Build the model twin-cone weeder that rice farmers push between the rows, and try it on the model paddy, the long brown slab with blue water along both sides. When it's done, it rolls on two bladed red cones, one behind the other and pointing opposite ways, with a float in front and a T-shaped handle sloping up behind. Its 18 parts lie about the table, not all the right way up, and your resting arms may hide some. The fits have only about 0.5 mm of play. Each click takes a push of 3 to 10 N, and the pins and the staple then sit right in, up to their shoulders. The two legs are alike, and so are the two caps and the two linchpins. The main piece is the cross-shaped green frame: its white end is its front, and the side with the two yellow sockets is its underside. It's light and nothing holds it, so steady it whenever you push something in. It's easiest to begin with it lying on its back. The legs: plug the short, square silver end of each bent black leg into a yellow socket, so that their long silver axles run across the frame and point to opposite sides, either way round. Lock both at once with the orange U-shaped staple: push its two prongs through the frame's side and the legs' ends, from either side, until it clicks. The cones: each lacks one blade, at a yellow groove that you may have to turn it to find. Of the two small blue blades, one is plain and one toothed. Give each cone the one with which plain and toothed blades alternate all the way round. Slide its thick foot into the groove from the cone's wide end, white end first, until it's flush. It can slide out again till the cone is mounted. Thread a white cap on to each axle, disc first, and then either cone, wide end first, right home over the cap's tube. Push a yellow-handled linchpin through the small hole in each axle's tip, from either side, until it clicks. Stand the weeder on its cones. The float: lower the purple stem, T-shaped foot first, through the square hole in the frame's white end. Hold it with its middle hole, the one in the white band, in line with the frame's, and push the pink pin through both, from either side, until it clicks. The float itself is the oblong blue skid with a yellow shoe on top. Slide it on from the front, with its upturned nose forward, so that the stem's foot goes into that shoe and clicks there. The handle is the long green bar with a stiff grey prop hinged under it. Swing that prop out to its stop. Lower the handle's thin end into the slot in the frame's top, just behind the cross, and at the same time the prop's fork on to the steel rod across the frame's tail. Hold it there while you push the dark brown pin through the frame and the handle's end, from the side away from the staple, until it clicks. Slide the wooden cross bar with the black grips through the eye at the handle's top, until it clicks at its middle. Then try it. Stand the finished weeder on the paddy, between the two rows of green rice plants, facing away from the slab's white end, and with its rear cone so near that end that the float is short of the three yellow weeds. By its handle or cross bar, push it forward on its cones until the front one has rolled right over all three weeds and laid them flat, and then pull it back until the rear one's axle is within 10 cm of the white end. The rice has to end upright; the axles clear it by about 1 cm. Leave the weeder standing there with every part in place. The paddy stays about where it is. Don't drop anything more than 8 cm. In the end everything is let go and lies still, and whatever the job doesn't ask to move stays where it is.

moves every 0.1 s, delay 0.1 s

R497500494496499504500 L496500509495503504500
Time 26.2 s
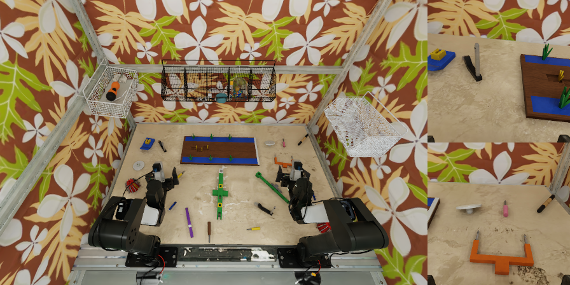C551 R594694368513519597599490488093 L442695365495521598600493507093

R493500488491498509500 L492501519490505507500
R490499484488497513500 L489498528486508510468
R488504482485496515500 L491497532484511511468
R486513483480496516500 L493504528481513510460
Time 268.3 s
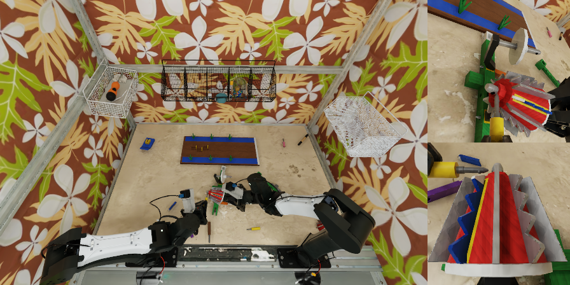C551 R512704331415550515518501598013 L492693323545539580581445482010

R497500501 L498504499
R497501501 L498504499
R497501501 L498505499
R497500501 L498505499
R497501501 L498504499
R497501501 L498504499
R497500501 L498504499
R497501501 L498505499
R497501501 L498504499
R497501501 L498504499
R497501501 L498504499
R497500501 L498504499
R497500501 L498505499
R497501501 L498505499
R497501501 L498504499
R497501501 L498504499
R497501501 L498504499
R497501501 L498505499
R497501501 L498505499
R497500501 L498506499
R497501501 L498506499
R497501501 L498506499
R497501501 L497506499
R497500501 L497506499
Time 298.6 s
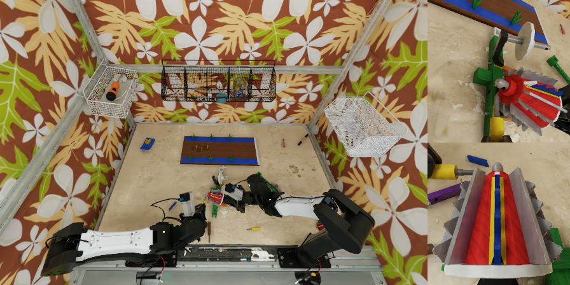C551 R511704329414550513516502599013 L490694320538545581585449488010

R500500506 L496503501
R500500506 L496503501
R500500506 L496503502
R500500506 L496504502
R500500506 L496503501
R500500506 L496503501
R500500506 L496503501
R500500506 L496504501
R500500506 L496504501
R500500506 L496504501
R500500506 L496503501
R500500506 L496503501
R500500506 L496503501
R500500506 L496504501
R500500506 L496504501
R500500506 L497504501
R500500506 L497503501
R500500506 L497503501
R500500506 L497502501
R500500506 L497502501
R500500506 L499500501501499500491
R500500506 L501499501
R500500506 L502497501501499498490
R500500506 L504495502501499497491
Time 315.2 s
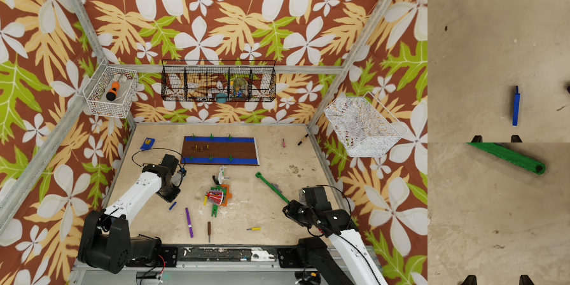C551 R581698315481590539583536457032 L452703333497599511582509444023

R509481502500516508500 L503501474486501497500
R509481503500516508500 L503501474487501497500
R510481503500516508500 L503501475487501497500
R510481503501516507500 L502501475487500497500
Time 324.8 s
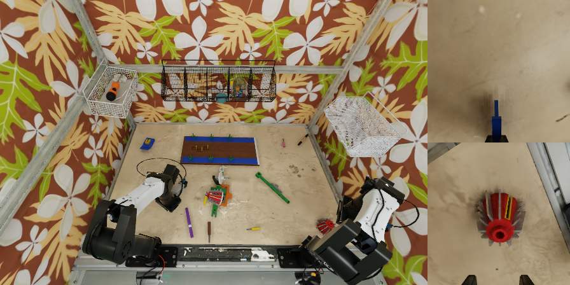C551 R626691306500600501454501411032 L452716325500600498583499444005

L501492505502449500496
L501492505502440500496
L501492505502436500496
L501492505502434500496
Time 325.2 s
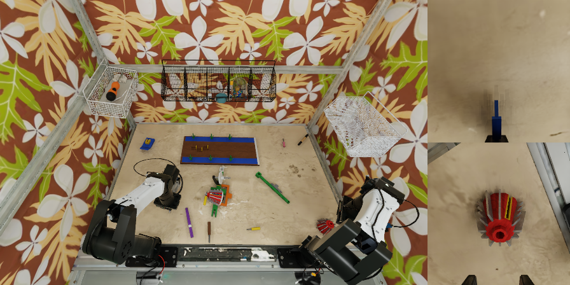C551 R626691306500600501454501411032 L452716324500600498600500491005

L501492506502434500496
L501492506502433500496
L501492506502433501496
L501492506502433501496
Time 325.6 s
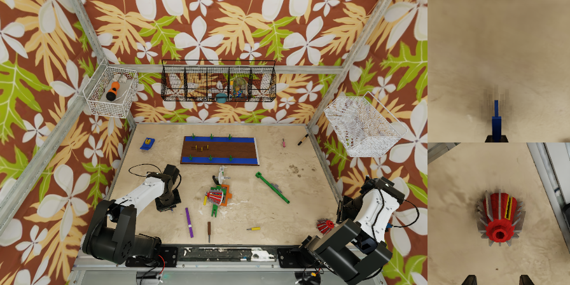C551 R626691306500600501454501411032 L452716324501600498586500551005

L500492506502432501496
L499492505502432501496
L500492505502432501496
L500492505502433501496
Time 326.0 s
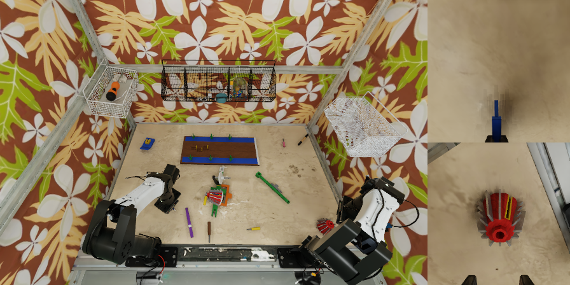C551 R626691306500600501454501411032 L452716324501600498539501592005

L500492505502451501496
L499492505502469501496
L499492505502483501496
L499492505502491501496
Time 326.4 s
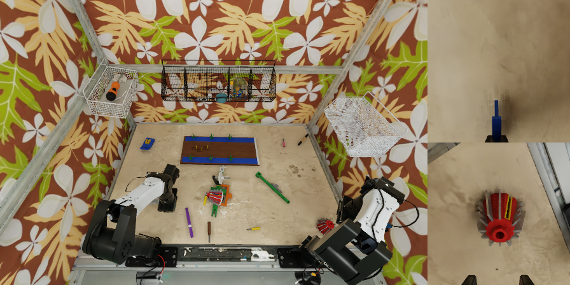C551 R626691306500600501454501411032 L452716324501600498501502600005

L500492505502495501496
L500492505502497501496
L499492505502498501496
L499492505
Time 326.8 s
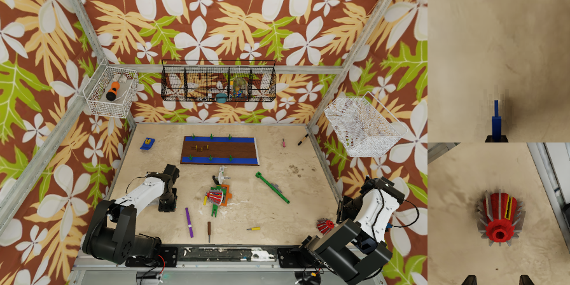C551 R626691306500600501454501411032 L452716324501600498498502600005

L499492505
L500492505
L500492505
L499494504
L498495501
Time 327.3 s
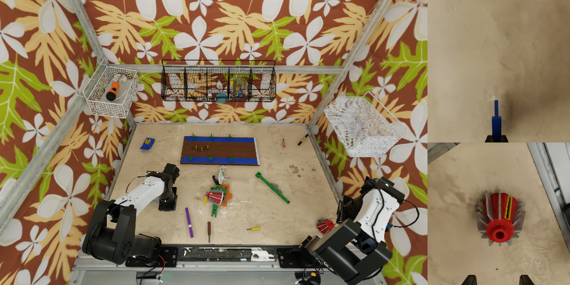C551 R626691306500600501454501411032 L453716325501600499498501600005

L498496501
L498496501
L498496501
L498496501
L498496501
L498496501
L498497501
L498498500
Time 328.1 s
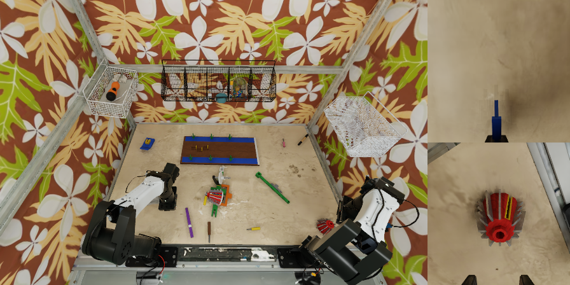C551 R626691306500600501454501411032 L453715326501600500497500600005

hold
hold
hold
L499503500
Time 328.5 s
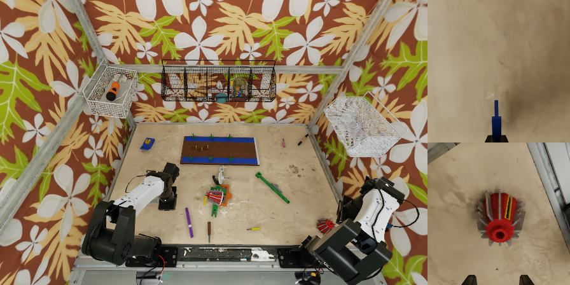C551 R626691306500600501454501411032 L452714326500600500497500600005

L499506500
L499508500
L499511500500500499496
L499513499
L500515497
L500516496
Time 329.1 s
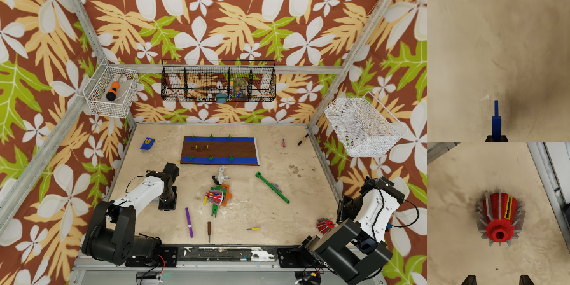C551 R626691306500600501454501411032 L452715327501600502497498600005

L500517496
L500515496
L500512497
L500509497
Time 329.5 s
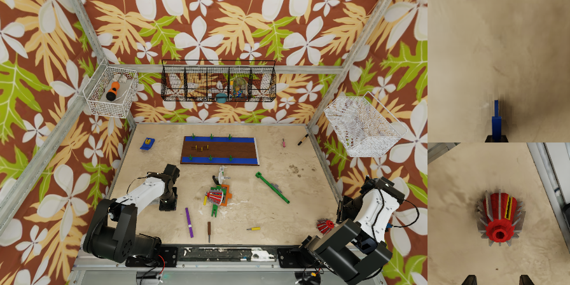C551 R626691306500600501454501411032 L452718327501600502497498600005

L499509496
L499509495
L499509495
L499509494
L499509494
L499509494
L499509495
L499509495
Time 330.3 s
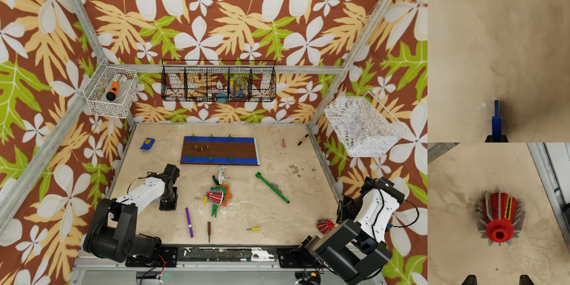C551 R626691306500600501454501411032 L452718327501600502497498600005

L500507495
L500500500500500500496
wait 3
R500500500500507500500
R500500500500515501500
R500500500500521501500 L500500500500500500520
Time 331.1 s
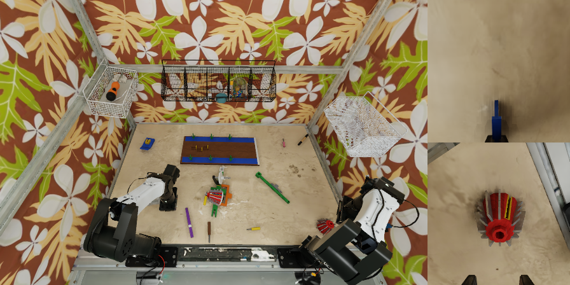C551 R626691306500600501450501413032 L452718327501600502497498600005

R499500500500525501500 L500500500500500500520
R499500500500527501500 L500500500500500500515
R499500500500528501500
R499500500500528501500 L500494500
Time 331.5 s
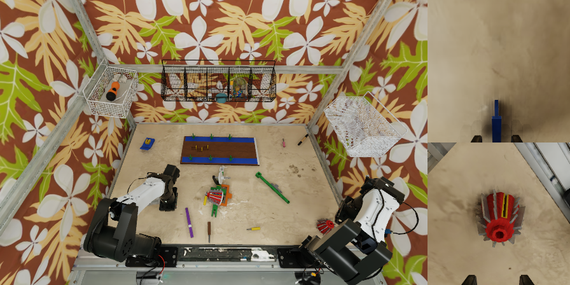C551 R626691306500600501432501427032 L452718327501600502497498600023

R499500499500528501500 L500488500
R499500500500521501500 L500479500
R499500500500514501500 L500473500
R499500500500508501500 L500479499
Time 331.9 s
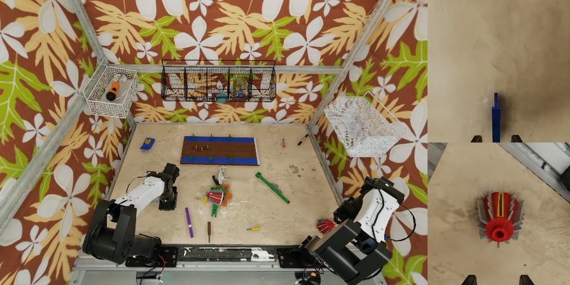C551 R626691306500600501418501443032 L453714328501600503497497600023

R499500499500504500500 L499488496
L499496495498519501500
L499498497499538501500
L500498499500553501500
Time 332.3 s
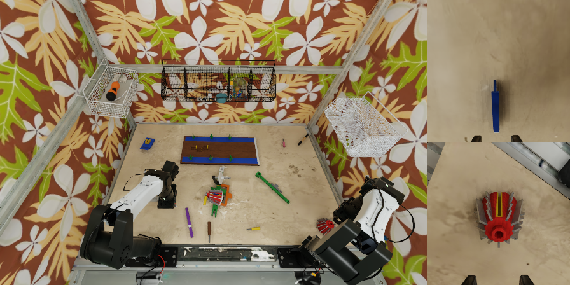C551 R625691306500600501417501445032 L452711327501600502509498600023

L500498500500562501500
L500498500500566501500
L500498501500568501500
L500498502501569501500
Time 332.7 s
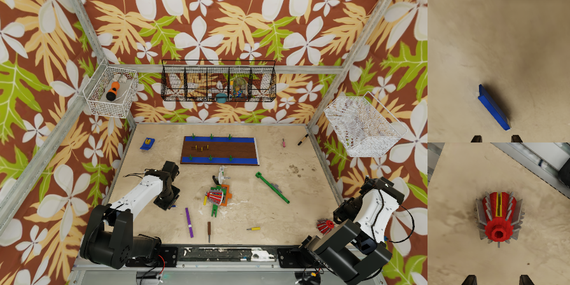C551 R625691306500600501416501446032 L452711326501600501562499578023

L501498502501569501500
L501498502501569501500
L501498502501569501500
L501498503501570501500
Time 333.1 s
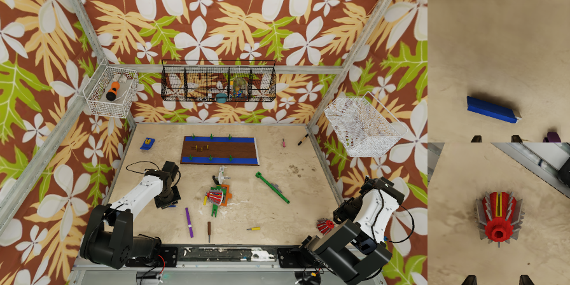C551 R625691306501600501416501446032 L452711326501600500597499525023

L501498503501570501500
L501498504502570501500
L501498504502570500500
L501498504502571500500
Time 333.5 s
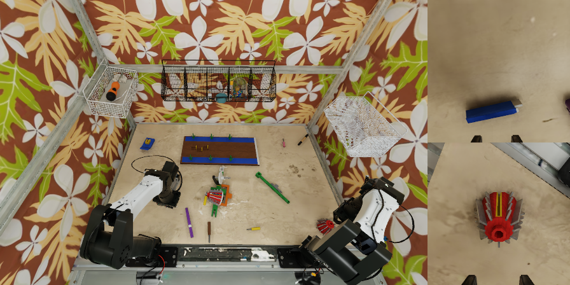C551 R625691306501600501416501446032 L452711326500600500592500461023

L502498504502571500500
L499496504500556496500
L496495504499540493500
L494494504498528489500
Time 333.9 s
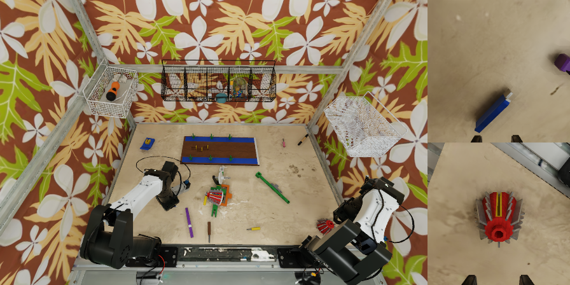C551 R625691306500600501416501446032 L450711326500600499558499419023

L497494503497523487500
L499495501497522485500
L501494500498521483500
L501494500500520482500
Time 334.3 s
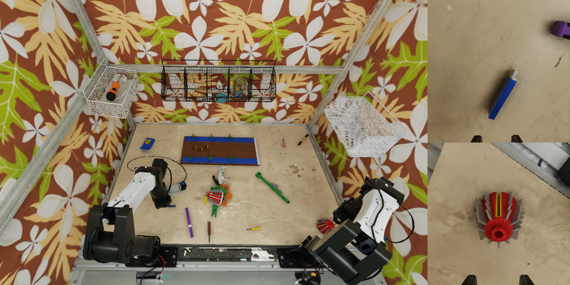C551 R625691306500600501416501446032 L446710326509599495543491410023

L502493500501519482500
L502493501503518481500
L502493501504518481500
L502493502506517480500
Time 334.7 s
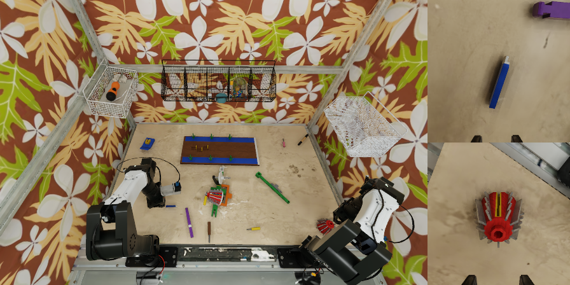C551 R625691306500600501416501446032 L443708326522597494530487405023

L503492502507517480500
L506493503506513484500
L506493503507512485500
L506493502509512485500
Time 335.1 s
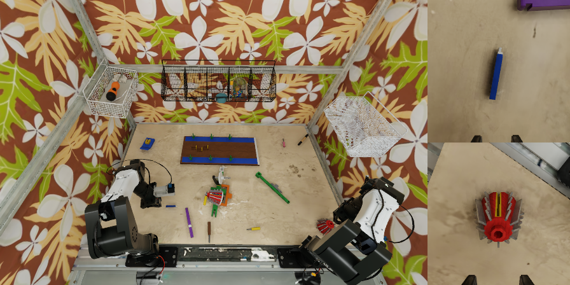C551 R625691306500600501416501446032 L441708326533594495517489402023

L504493502508509486500
L504493503509510486500
L504493502510510485500
L504493502509509486500
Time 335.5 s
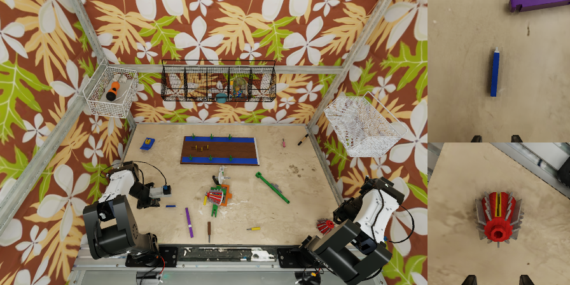C551 R625691306500600501416501446032 L439707326542591500509496400023

L506493503507507489500
L509494503505505491500
L509495503503503493500
L508495503503501494500
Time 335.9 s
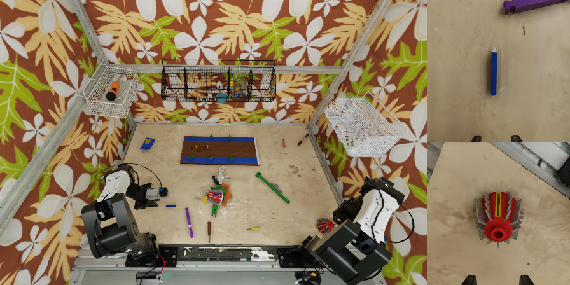C551 R625691306500600501416501446032 L439706326545589501504499400023

L507496502502501494500
L507496502502500494500
L507496502502500494500
L507496502501500494500
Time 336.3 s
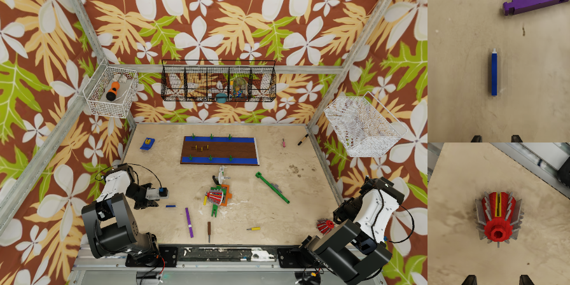C551 R625691306500600501416501446032 L439706326545589501504500400023

L507496502501500494500
L507496502501500495500
L507496502501500495500
L507496502501500495500
L507496502501500495500
L507496502501500495500
L506496502501500495500
L505497502501500496500
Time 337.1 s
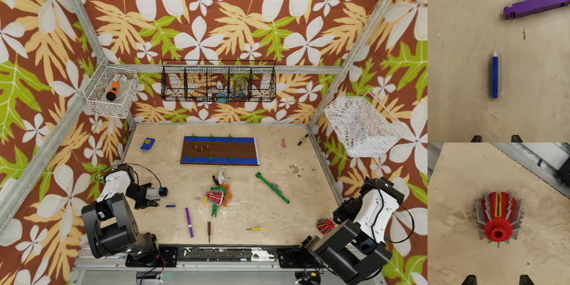C551 R625691306500600501416501446032 L440705326547588502504500400023

L503498501
hold
hold
hold
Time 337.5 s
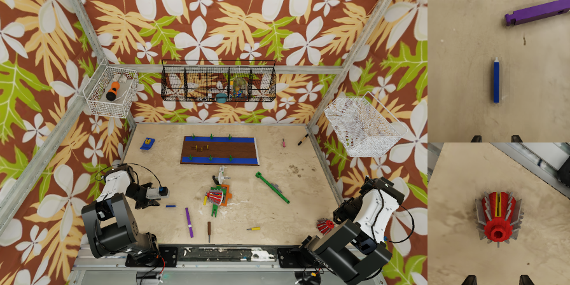C551 R625691306500600501416501446032 L441705326549587502504501400023

hold
R501503501
R501506501
R501508501
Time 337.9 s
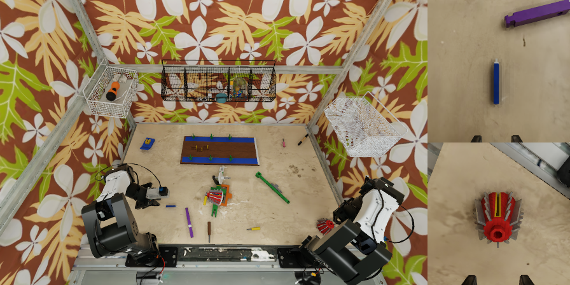C551 R625692305500600500416500446032 L441705326549587502504501400023

R502508502
R504508503
R505508504
R505508504
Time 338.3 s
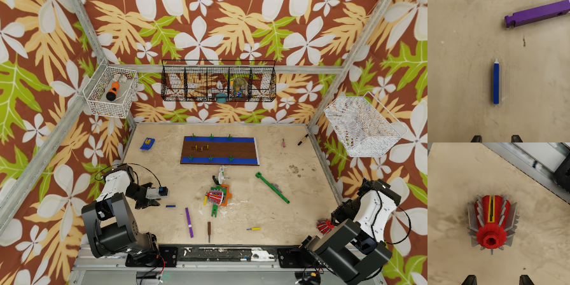C551 R624695305498600499416498446032 L441705326550587502504501400023

R505507504
R505508505
R505508505
R506509504
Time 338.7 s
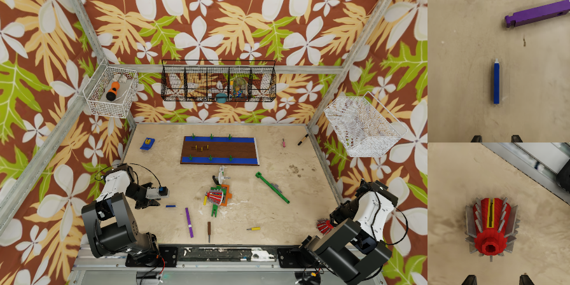C551 R624698305499600500416499445032 L441705326550587502504501400023

R506508504
R506508504
R506508504
R505509504
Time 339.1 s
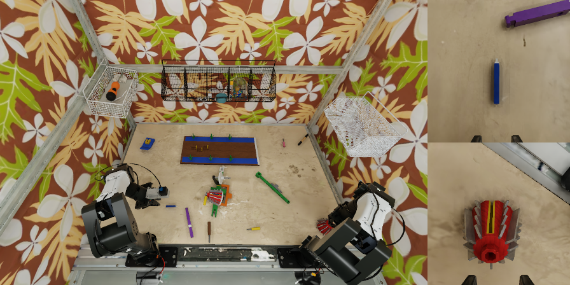C551 R624700305499600500416499445032 L441705326550587502504501400023

R505508504
R505508504
R505509504
R505508504
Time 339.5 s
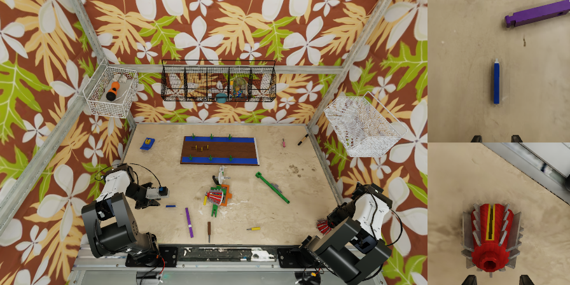C551 R624702305499600500416499445032 L441705326550587502504501400023

R505508504
R506508504
R505510504
R505511504
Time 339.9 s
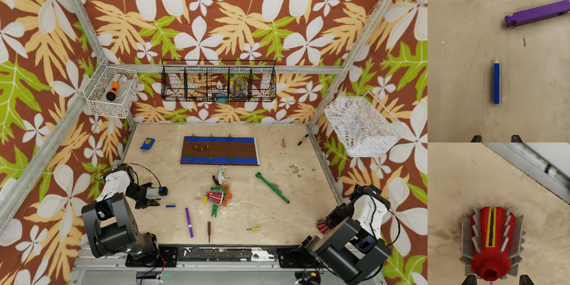C551 R624705305500600500416500445032 L441705326550587502504501400023

R505511504
R505510504
R505510504
R505510504
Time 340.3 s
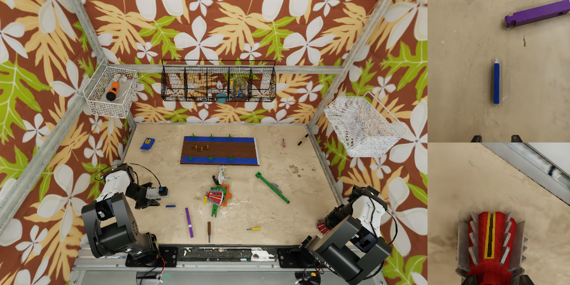C551 R624707305499600500416500445032 L441705326550587502504501400023

R500500500500500500500
R500500500
hold
R502500501
R503500503
R505500505
R505500505
R505500504
R505500504
R505500504
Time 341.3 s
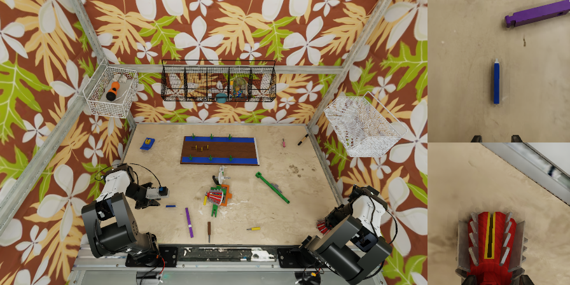C551 R624707305499600500416499445032 L441705326550587502504501400023

R505500505
R505500505
R505500504
R505501504
R505501504
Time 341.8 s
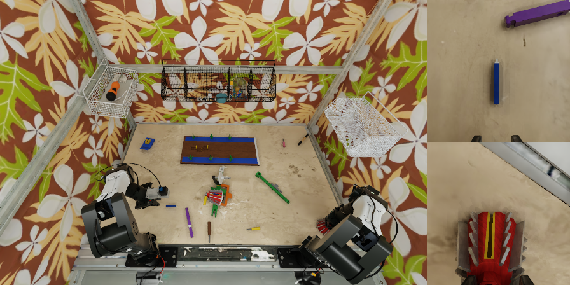C551 R624707305498600499416498445032 L441705326550587503504501400023

R505501504
R505501504
R505501504
R505500504 L501503500
R504501504 L502506500
R505501504 L503509500
R505501504 L504510500
R505500504 L505512499
R504501504 L506512499
R504501504 L507513499
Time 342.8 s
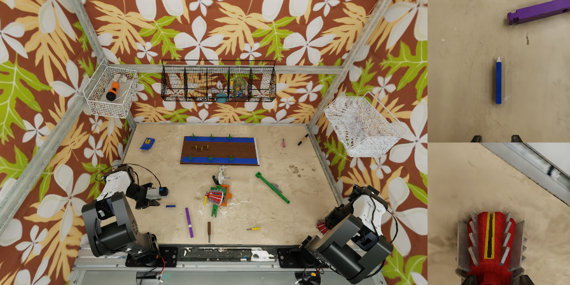C551 R624707305498600499416498445032 L441707327549587503504501400023

R505501504 L507512499
R505500504 L507512499
R504501504 L507512499
R504501504 L507513499
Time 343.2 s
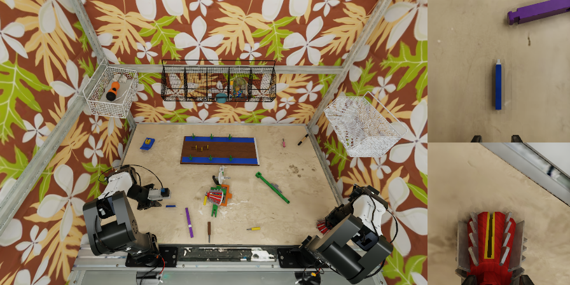C551 R624707305498600499416498445032 L442709327549587503504501400023

R505501504 L507512499
R504501504 L507512499
R504500504 L507512500
R504501504 L508512499
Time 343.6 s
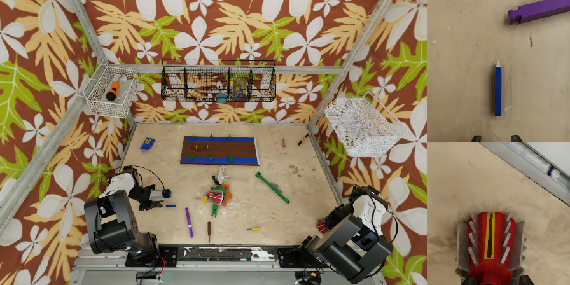C551 R624707305498600499416498445032 L443712327549587503504501400023

R504501504 L507511499
R505501504 L507511499
R505500504 L507512500
R504501504 L507510499
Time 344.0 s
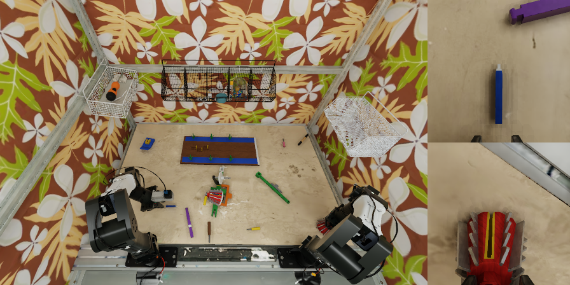C551 R624707305498600499416498445032 L444714327549587503504501400023

R504500504 L507510499
R505501504 L507511499
R505501504 L507510498
R505501504 L507510498
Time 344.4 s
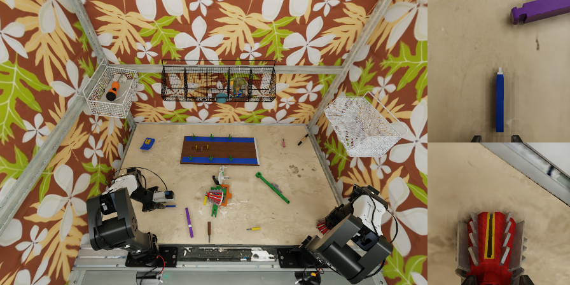C551 R624707305498600499416498445032 L445716327549587503504501400023

R504501504 L507510499
R504501504 L507512499
R504500504 L506512498
R504501504 L505512498
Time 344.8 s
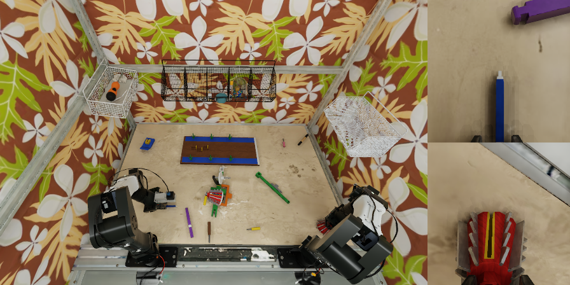C551 R624707305498600499416498445032 L445718327549587502504501400023

R504501504 L505511499
R505501504 L505509498
R505500504 L500500500
R504500504 L500500500
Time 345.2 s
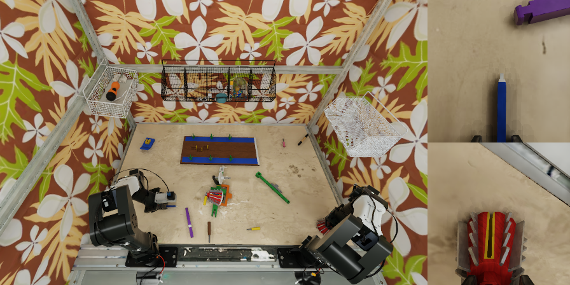C551 R624707305498600499416498445032 L446719327550587503505501400023

R504501504
R505501504
R505501504
R504501504
R503501503501500499468 L501501499500500500477
R501501501500500499468 L500501499500500500477
R499501499500500500486 L500501499500500500491
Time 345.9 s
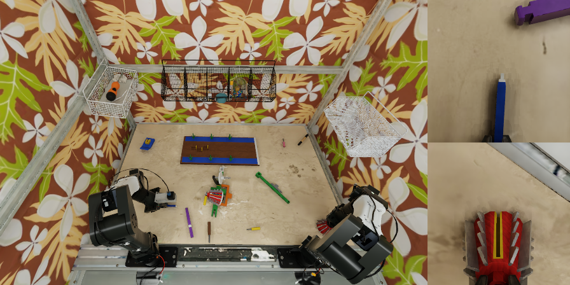C551 R625707306500600500416500445016 L446719328550587503505501400005

R499501499500500500485
R499492499500500501485 L501488499
R498483499 L501476499
R496472500 L505466503503501500496
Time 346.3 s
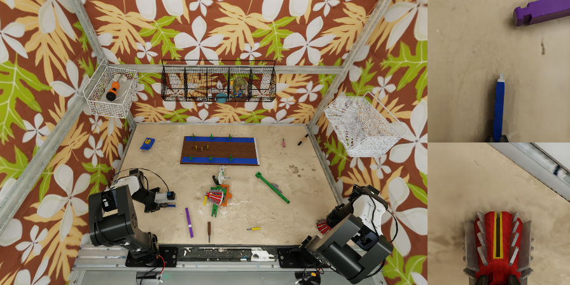C551 R625706305499600500416499445016 L446717327550587502505500400005

R494464502502499499490 L509461506507501500496
R485466506507495497490 L520465510512502499496
R475472508511491496490 L528469515516503498496
R477482506510492498490 L524478514514502497496
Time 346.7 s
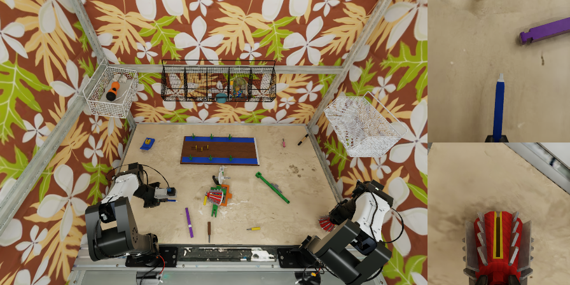C551 R622696308504600507421508439016 L451705331549586511499514401005

R475486509511491498490 L524479520516501496496
R472489511512490498490 L525478524519501496496
R475492510511491499490 L521482522517501496496
R476490511512492499490 L524479523519502495496
